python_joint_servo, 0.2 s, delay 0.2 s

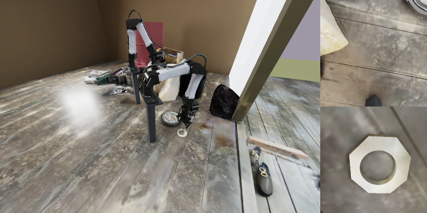R joints -2 171 69 11 1 -11, 285 -318 108, -2 0 -100, 15 -99 0, 91. L joints -34 96 35 -17 1 1, 221 159 399, 17 -12 -98, -58 -81 0, 40. Camera -146 -899 789, 29 76 -58, 94 -35 0
right.servo_j([-0.038, 2.976, 1.200, 0.184, 0.012, -0.185])
right.gripper.move(0.091)
left.servo_j([-0.600, 1.682, 0.606, -0.297, 0.014, 0.025])
left.gripper.move(0.040)

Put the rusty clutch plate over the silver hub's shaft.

right.servo_j([-0.056, 3.045, 1.262, 0.198, 0.013, -0.205])
